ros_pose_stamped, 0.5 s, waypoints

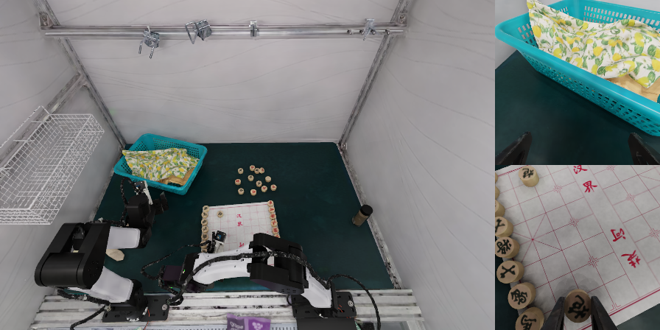R 145 43 41, 59 -19 -78, -34 -94 -3, 25. L 376 330 79, 88 21 -42, 24 -97 1, 93. Camera -127 -52 872, 64 -1 -77, -2 -100 0
right_pose: {position: {x: 0.1454, y: 0.0431, z: 0.0406}, orientation: {x: 0.929, y: -0.168, z: 0.327, w: 0.041}}
right_gripper: {position: 0.0247}
left_pose: {position: {x: 0.3764, y: 0.3300, z: 0.0787}, orientation: {x: -0.837, y: -0.104, z: -0.534, w: 0.062}}
left_gripper: {position: 0.0934}

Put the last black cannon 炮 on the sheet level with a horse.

right_pose: {position: {x: 0.1448, y: 0.0396, z: 0.0272}, orientation: {x: 0.928, y: -0.161, z: 0.329, w: 0.059}}
right_gripper: {position: 0.0200}
left_pose: {position: {x: 0.3765, y: 0.3300, z: 0.0789}, orientation: {x: -0.837, y: -0.103, z: -0.534, w: 0.063}}
